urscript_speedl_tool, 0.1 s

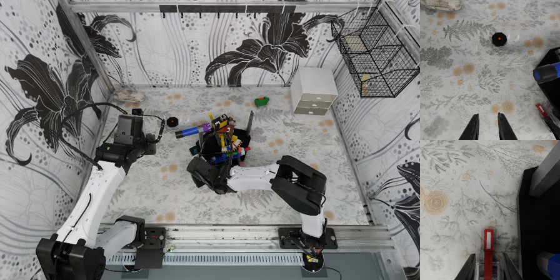R -49 864 379, -34 75 57, 85 0 52, 30. L -229 696 415, 2 78 63, 100 -3 1, 19. Camera 903, -1 86 52, 100 1 0

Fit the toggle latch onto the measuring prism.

speedl(in_tool([0.004, -0.004, 0.053, 0.03, 0.01, -0.01]), a=5) # right
rq_move(172) # right
speedl(in_tool([0.000, 0.000, 0.000, 0.00, 0.00, 0.00]), a=5) # left
rq_move(201) # left
